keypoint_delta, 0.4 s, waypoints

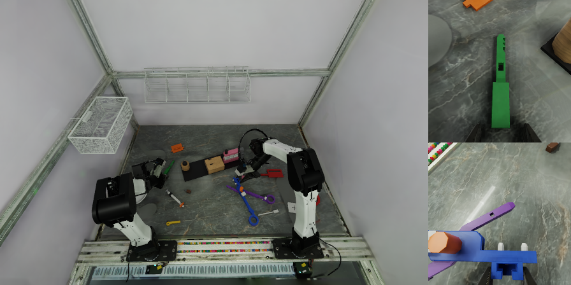R 140 800 417, -61 69 -38, -52 1 85, 26. L -272 856 466, 27 70 66, 93 -1 -37, 39. Camera 871, 1 77 64, 100 -1 0

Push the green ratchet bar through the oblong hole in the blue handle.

R500500500494501510506500489 L502501505505500498497500502
